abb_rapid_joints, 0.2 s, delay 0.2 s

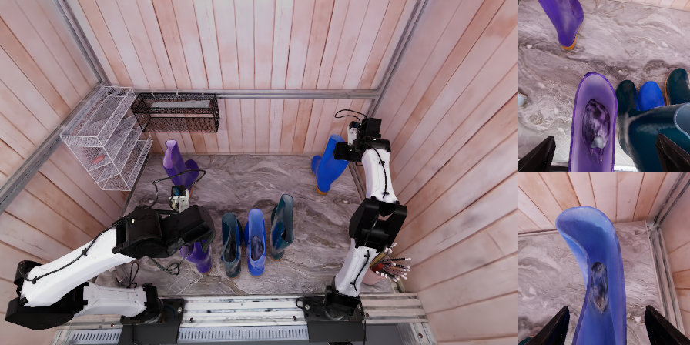R joints -14 113 115 -53 -11 -6, 507 -406 258, 65 4 -76, -5 -99 -9, 67. L joints -67 70 86 -88 -36 -67, 178 146 306, 64 0 -77, 8 -99 7, 93. Camera -125 -46 900, 64 -1 -77, -1 -100 0
T_ROB_R: MoveAbsJ [-14.2,112.9,114.5,-53.3,-11.3,-5.7], vmax, fine, tool0;
T_ROB_R: g_MoveTo 66.7;
T_ROB_L: MoveAbsJ [-67.2,70.1,85.9,-87.7,-35.5,-66.7], vmax, fine, tool0;
T_ROB_L: g_MoveTo 92.9;

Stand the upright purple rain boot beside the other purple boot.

T_ROB_R: MoveAbsJ [-14.3,113.5,115.3,-53.7,-12.1,-5.3], vmax, fine, tool0;
T_ROB_R: g_MoveTo 68.8;
T_ROB_L: g_MoveTo 94.0;
